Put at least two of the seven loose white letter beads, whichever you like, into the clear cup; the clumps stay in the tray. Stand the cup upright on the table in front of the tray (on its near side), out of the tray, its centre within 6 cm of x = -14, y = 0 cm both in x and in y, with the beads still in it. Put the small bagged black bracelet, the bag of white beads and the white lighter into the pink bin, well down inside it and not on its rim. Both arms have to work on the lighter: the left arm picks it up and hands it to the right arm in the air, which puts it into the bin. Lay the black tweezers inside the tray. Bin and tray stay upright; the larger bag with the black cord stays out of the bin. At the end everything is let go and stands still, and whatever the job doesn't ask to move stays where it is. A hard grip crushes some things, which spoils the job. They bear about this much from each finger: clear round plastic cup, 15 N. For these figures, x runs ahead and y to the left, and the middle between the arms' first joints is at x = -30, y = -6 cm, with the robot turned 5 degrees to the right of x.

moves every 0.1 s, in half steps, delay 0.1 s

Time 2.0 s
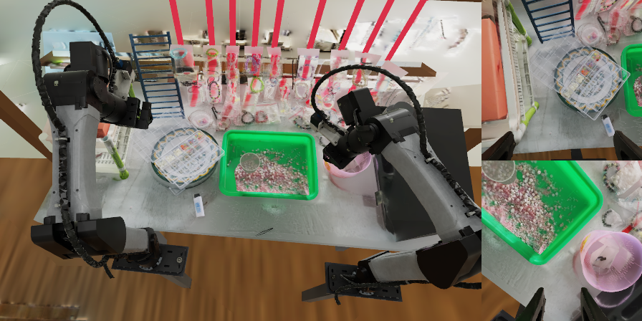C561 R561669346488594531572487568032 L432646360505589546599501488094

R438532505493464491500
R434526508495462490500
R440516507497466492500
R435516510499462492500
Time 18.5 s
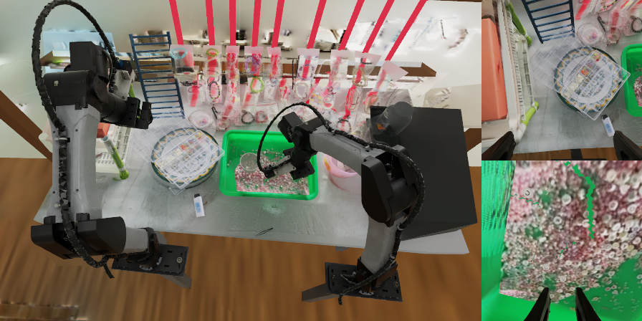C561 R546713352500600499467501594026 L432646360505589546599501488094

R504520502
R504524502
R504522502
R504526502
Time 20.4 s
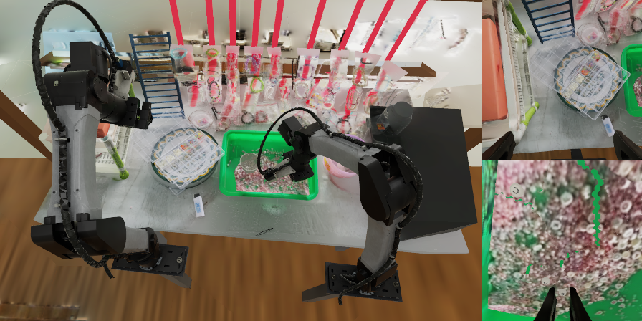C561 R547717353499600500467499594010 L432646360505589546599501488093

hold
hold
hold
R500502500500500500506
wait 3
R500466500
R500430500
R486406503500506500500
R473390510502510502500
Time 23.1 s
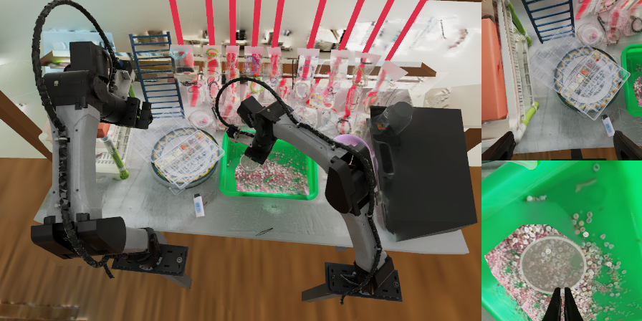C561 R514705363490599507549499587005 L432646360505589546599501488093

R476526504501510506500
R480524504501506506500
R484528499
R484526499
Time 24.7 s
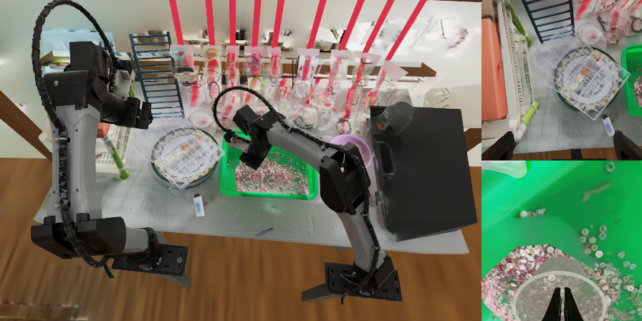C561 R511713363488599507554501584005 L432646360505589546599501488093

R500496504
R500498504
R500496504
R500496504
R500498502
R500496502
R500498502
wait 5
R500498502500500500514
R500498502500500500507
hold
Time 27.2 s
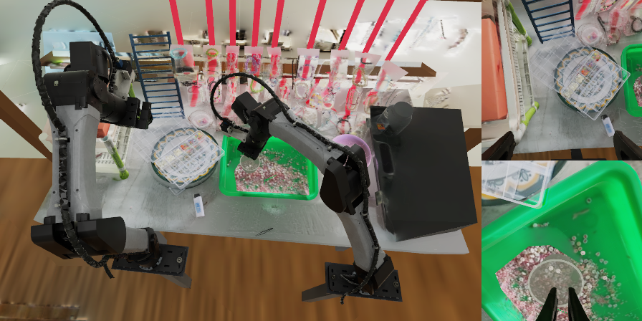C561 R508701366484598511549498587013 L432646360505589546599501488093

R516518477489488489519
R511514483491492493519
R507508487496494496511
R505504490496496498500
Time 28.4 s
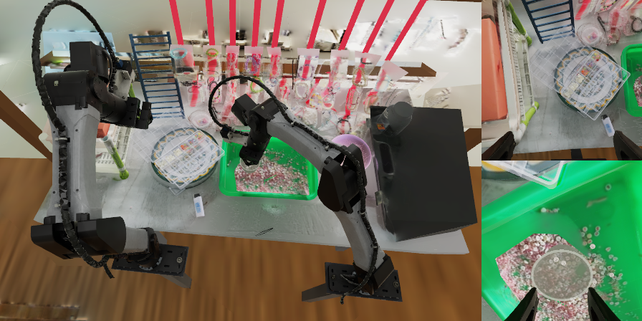C561 R510703363488599504542501591049 L432646360505589546599501488093

R498496502502500502519
R498496502502500502519
R498496502502500502510
R496494504
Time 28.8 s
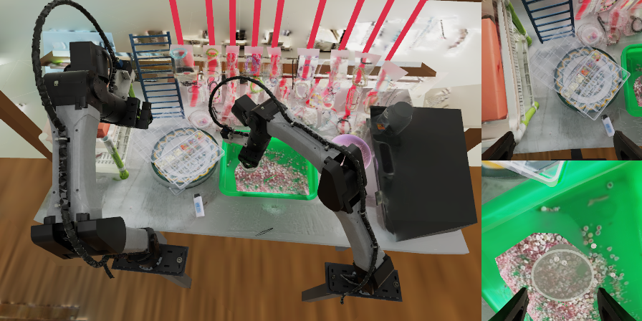C561 R510704362489599504542501591067 L432646360505589546599501488093

R496492504
R498492502
R498492502502500502518
R498494502502500500518
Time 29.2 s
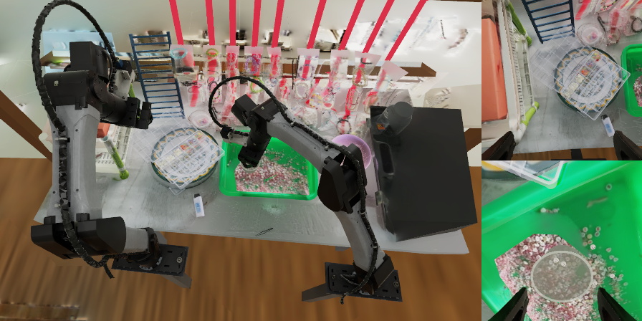C561 R510704363488599505542501591072 L432646360505589546599501488093

R500494500500500500509
R500494500
R500494500
R500494500
R500494500
R500494500
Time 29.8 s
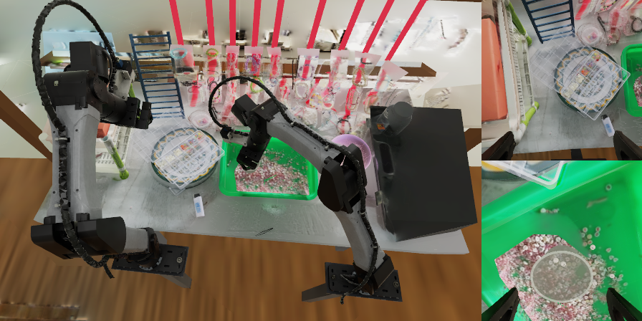C561 R510703363488599505542501591085 L432646360505589546599501488093

R498496502
hold
hold
R502504500
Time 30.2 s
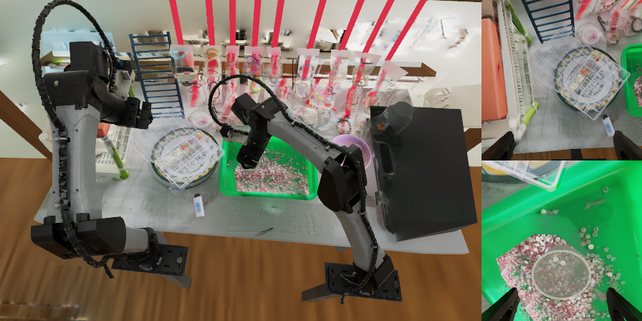C561 R510702363488599505542501591085 L432646360505589546599501488093

R502506498
R500504500
R500506500
R502504500
R500504500
R500504500
R500504500
R500504500
R500504500
R500504500
R500504500
R500504500
R500504500
R500504500
R500504500
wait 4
R500516498
R502526498
R502534496
R502532496
R498522500
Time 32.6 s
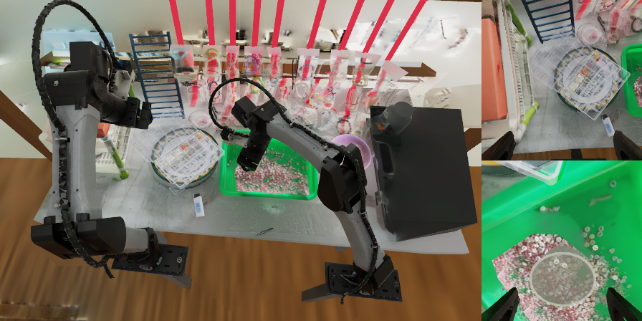C561 R511706362489599504542501591085 L432646360505589546599501488093

R496514502
R496514502
R496516500
R498514500
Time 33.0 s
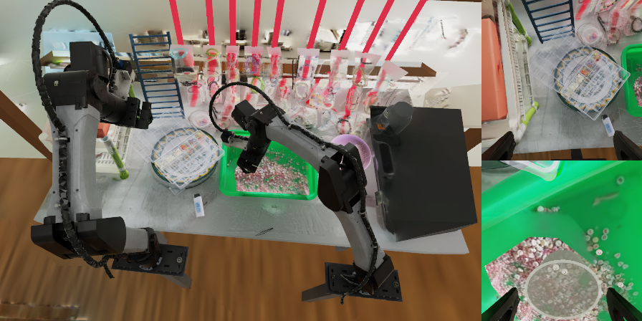C561 R510709362489599504542501591085 L432646360505589546599501488093

R498510500502500502495
R498504498502500502495
R498500498502500502494
R500500498502500502494
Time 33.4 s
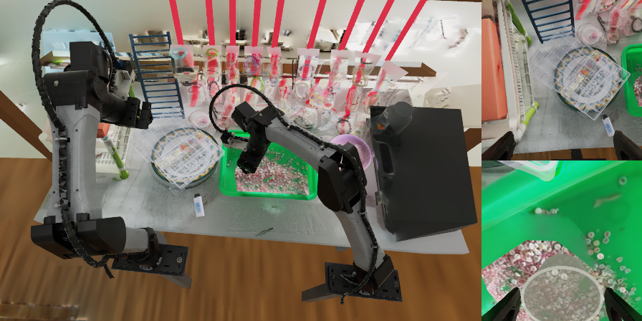C561 R510711363488599504542501591080 L432646360505589546599501488093

R500498498502500502494
R500496498502500502495
R498488500
R496486502
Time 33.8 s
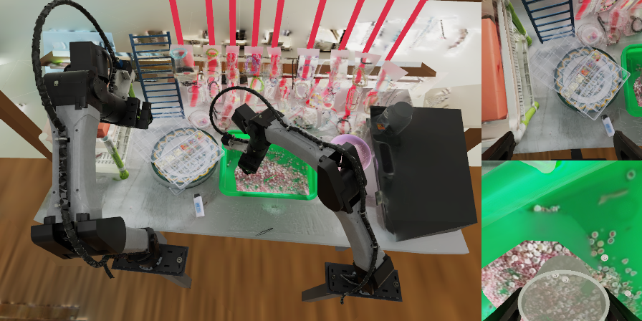C561 R511713362489599504542501591073 L432646360505589546599501488093

R496484500
R498486500
R498486500
R500490500502500500495
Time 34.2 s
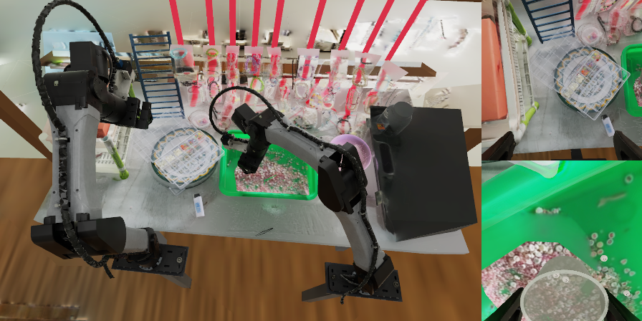C561 R510712362488599505542501591072 L432646360505589546599501488093

R502498500500502500495
R502502500500502498494
hold
hold
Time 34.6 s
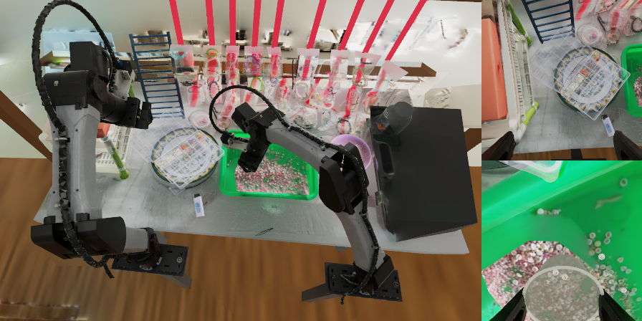C561 R510711362487599505542500591065 L432646360505589546599501488093

hold
hold
hold
hold
hold
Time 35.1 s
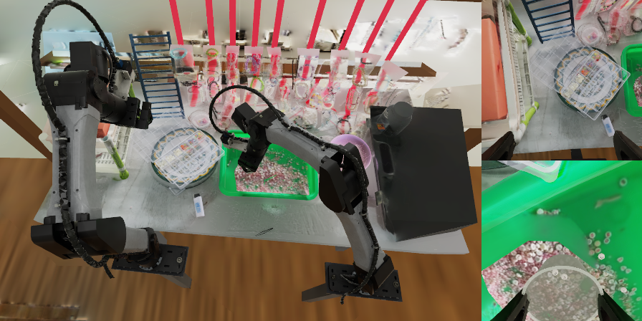C561 R510711362488599506542500591065 L432646360505589546599501488093

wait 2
R500474500
R500444500
R497420494
R497416486
R496440454496484498500
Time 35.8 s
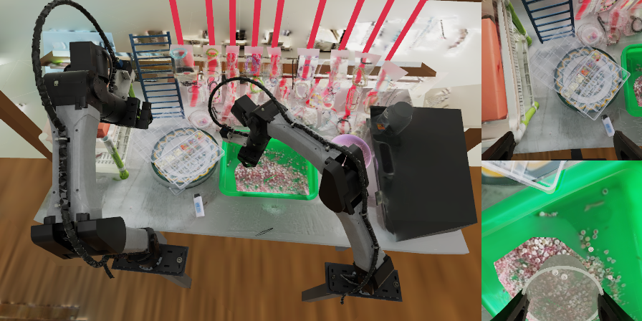C561 R509702363487599507542499591065 L432646360505589546599501488093

R494456428494470497500
R488470411496458498500
R486482403498452500500
R485490423498460502500
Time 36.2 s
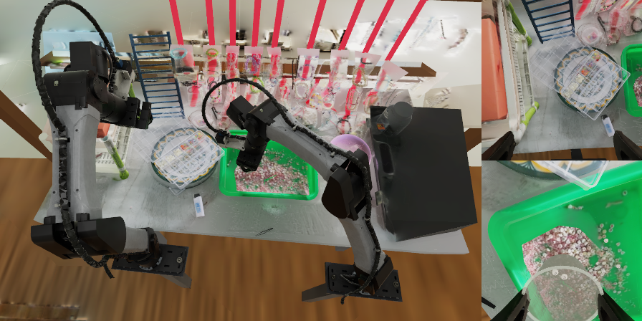C561 R508696353489599504531500595065 L432646360505589546599501488093

R478494432501460506500
R474498434501458508500
R479498438501462506500
R472494432501460508500
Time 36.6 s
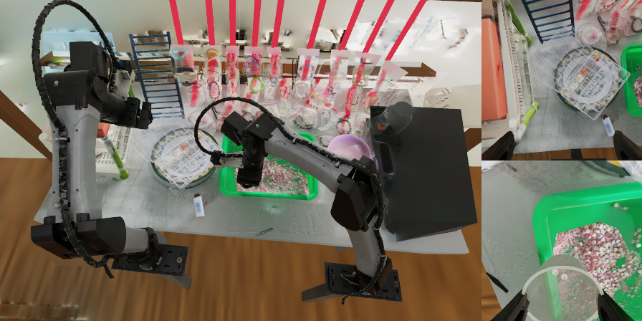C561 R507695340491600500512501599065 L432646360505589546599501488093

R470494428501458510500
R476496436499464508500
R476502434499458508500
R474510434499454508500
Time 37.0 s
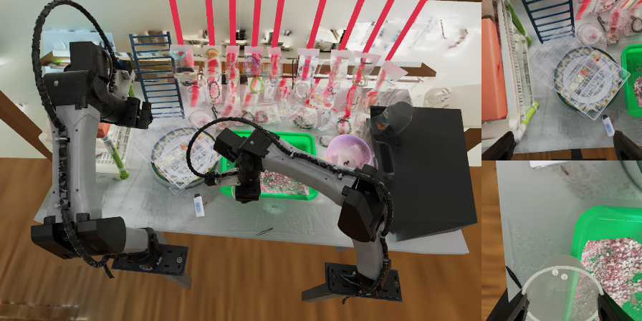C561 R503695328490600499493501600065 L432646360505589546599501488093

R481536443499464506500
R482548457499476508500
R484546479499488508500
R484538495501494510500
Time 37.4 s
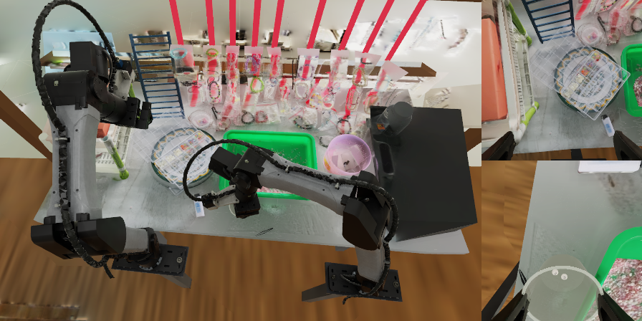C561 R503701319492600496478502598065 L432646360505589546599501488093

R480530504501496512500
R484532501501496510500
R486530499499496508500
R488526499499496506500
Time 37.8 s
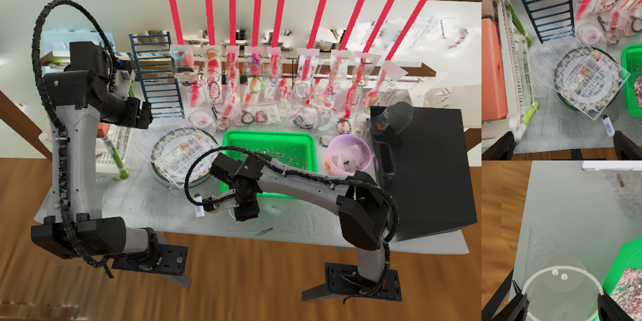C561 R502706319490599497478501597065 L432646360505589546599501488093

R488520499499496506500
R492522497498496504500
R494526495496496504500
R495530494496496502500
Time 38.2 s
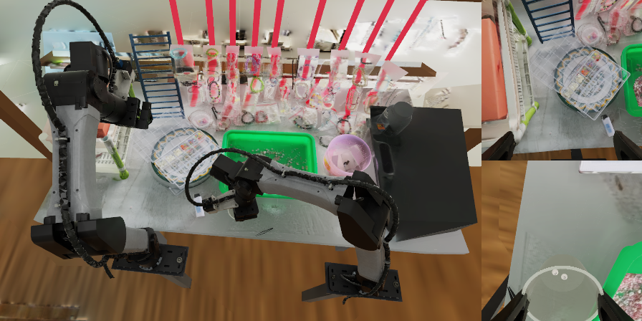C561 R501708320488599498478499597065 L432646360505589546599501488093

R494530495496496502500
R494524495496496502500
R494522495496496502500
R495520494496496500500
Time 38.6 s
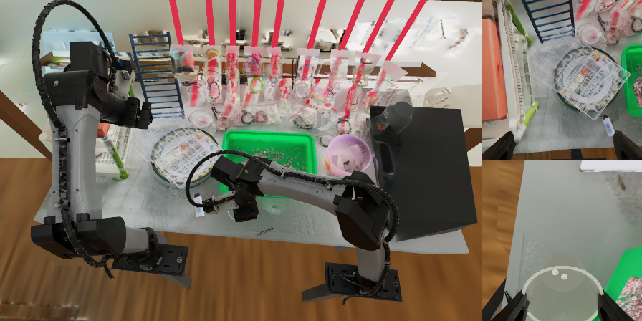C561 R501709320488599498478499597065 L432646360505589546599501488093

R497520494496496500500
R497518494494496501500
R497518492494496501500
R497518494496496500500
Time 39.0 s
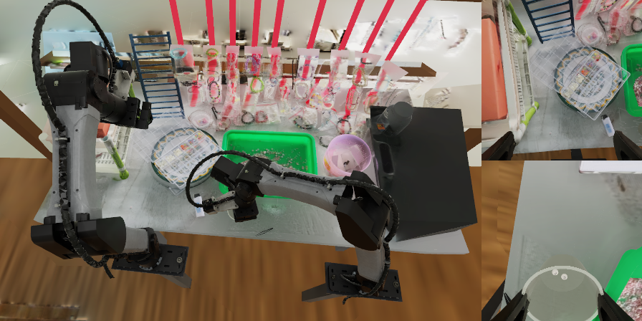C561 R501709320487599498477499597065 L432646360505589546599501488093

R500516496
R500514496
R500506498
hold
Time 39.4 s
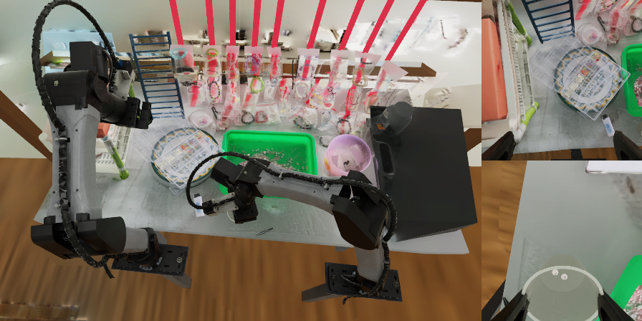C561 R501711319487599497476500597065 L432646360505589546599501488093

hold
hold
R500500500500500500519
R502500500500500500519
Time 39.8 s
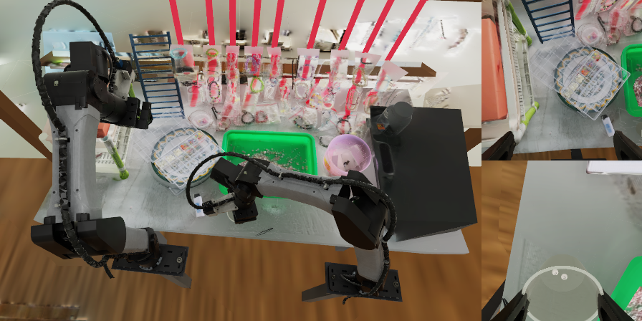C561 R500712319487599496476500597069 L432646360505589546599501488093

R500500500500500500510
hold
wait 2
R500470500500496496500
R502440500501492494500
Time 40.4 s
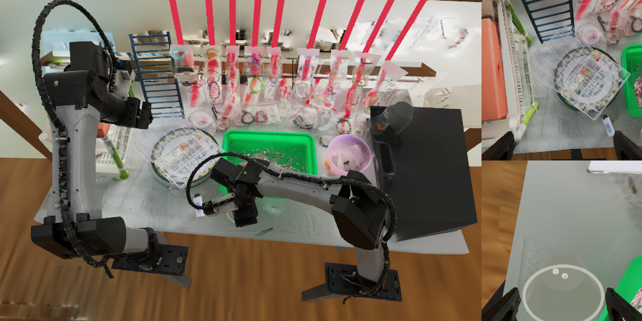C561 R501712319487599496476501597083 L432646360505589546599501488093

R519432490503488492481
R540440478505486490481
R571470462505486486471
R585484457507486487480
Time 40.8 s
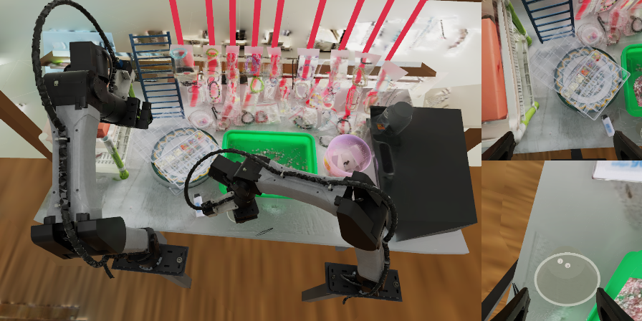C561 R502706317490599495470502596060 L432646360505589546599501488093

R577492463507488489490
R562498473509490493480
R547500484510490497480
R541500486510492499490
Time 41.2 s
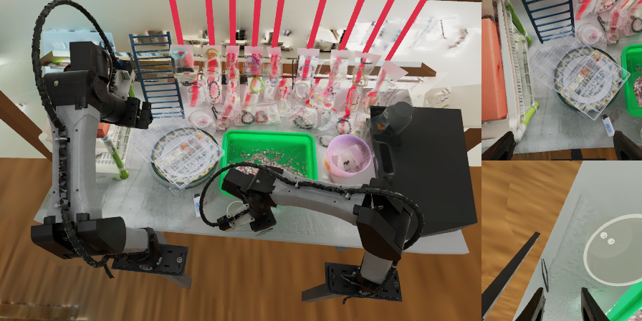C561 R515708309498600494465505593031 L432646360505589546599501488093

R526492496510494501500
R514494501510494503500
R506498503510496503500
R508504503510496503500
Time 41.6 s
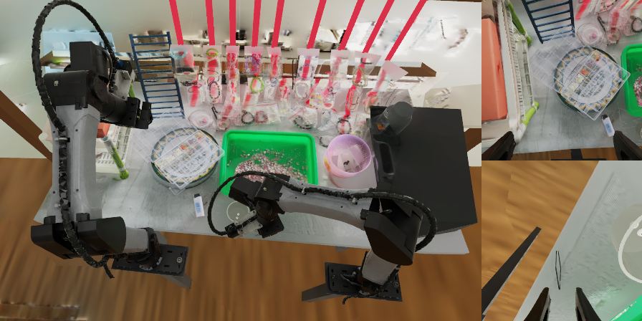C561 R519710307501600495462505592026 L432646360505589546599501488093

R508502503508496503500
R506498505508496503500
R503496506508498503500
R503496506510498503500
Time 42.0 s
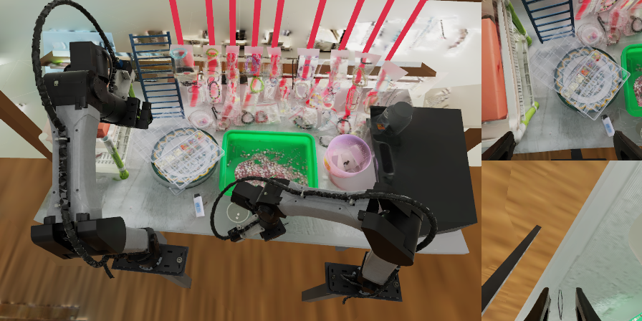C561 R521714306502600495460505592026 L432646360505589546599501488093

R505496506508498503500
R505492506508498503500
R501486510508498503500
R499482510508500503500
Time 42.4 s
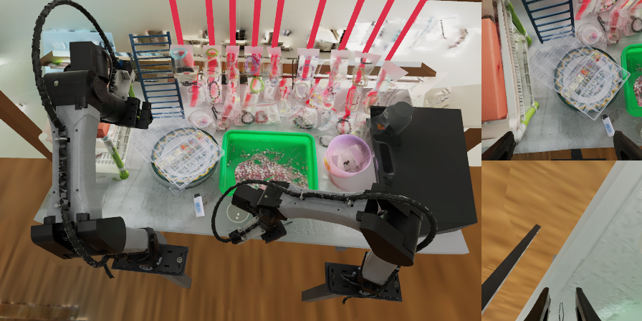C561 R522715305502600496459505591026 L432646360505589546599501488093

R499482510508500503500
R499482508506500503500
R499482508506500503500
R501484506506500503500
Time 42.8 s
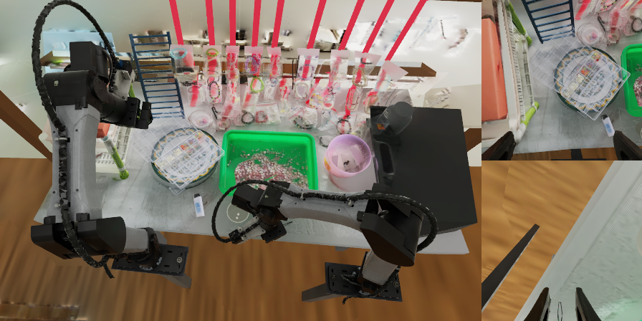C561 R522715306502600497459503591026 L432646360505589546599501488093

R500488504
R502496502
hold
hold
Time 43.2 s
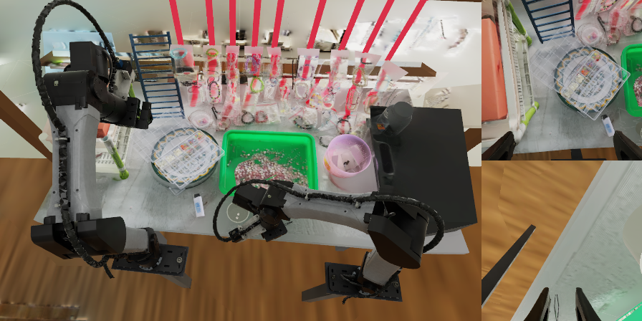C561 R521713306500600500459500591026 L432646360505589546599501488093

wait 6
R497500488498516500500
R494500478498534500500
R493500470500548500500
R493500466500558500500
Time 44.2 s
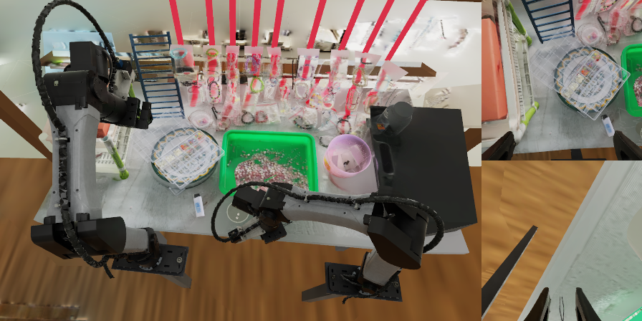C561 R521713304501600500465501594026 L432646360505589546599501488093

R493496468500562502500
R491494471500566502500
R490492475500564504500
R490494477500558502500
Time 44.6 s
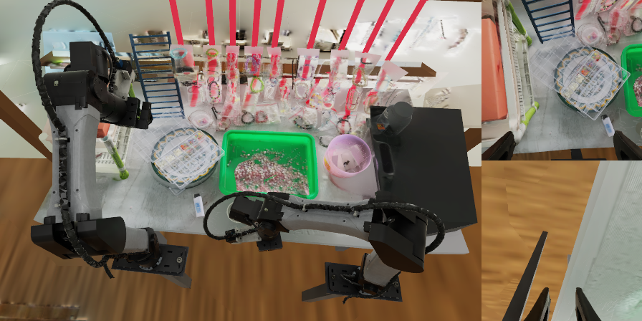C561 R520714299502600500491501600026 L432646360505589546599501488093

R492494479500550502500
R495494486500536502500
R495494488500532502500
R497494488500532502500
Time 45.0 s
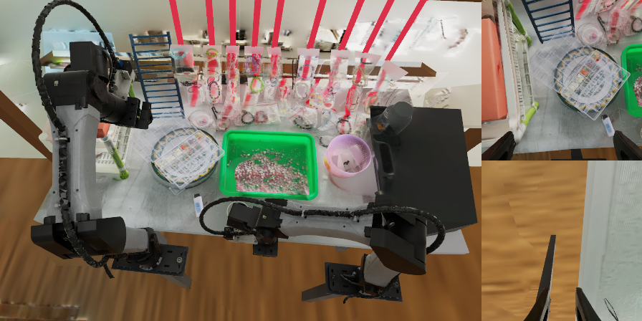C561 R519714295502600500511500599026 L432646360505589546599501488093

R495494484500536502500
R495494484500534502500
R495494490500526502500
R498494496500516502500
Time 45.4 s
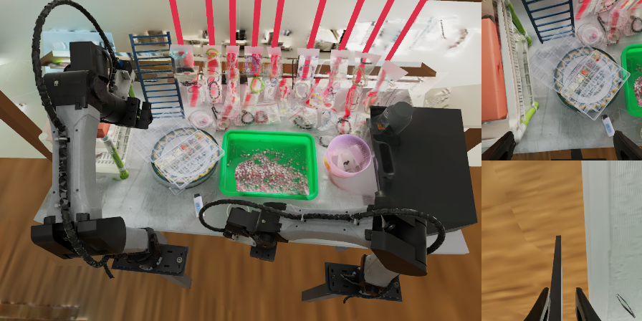C561 R519714293502600500524500597026 L432646360505589546599501488093

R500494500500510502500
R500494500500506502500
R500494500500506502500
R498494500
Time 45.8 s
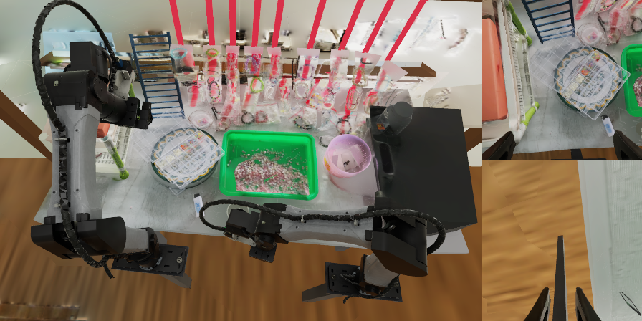C561 R519714293502600500529499596026 L432646360505589546599501488093

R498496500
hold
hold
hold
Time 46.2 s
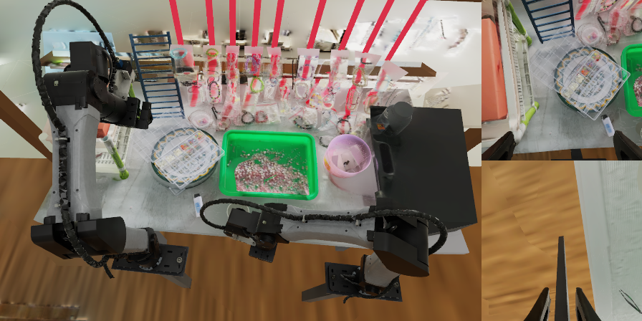C561 R519713293501600500530499595026 L432646360505589546599501488093

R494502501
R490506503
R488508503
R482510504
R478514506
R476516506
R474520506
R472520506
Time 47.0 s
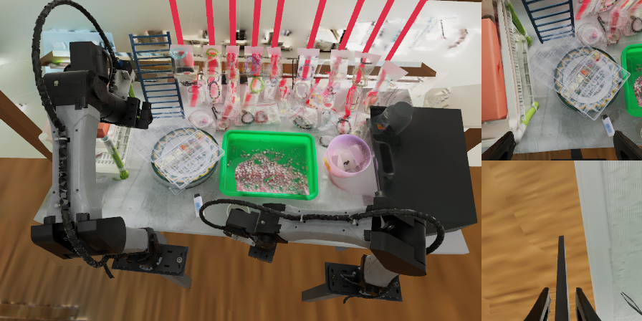C561 R518714293502600500531499595026 L432646360505589546599501488093

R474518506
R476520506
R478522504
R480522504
